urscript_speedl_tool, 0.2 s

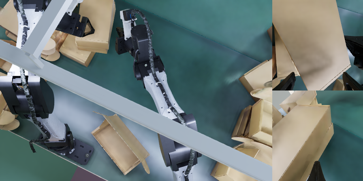R -60 921 444, -51 45 73, 86 28 43, 0. L -180 875 429, 48 86 15, 83 -39 -40, 83. Camera 1063, 0 97 24, 100 0 0

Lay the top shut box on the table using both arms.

speedl(in_tool([0.004, 0.001, 0.001, 0.00, 0.00, 0.00]), a=5) # right
rq_move(255) # right
speedl(in_tool([-0.012, -0.015, 0.027, 0.02, 0.01, -0.04]), a=5) # left
rq_move(29) # left
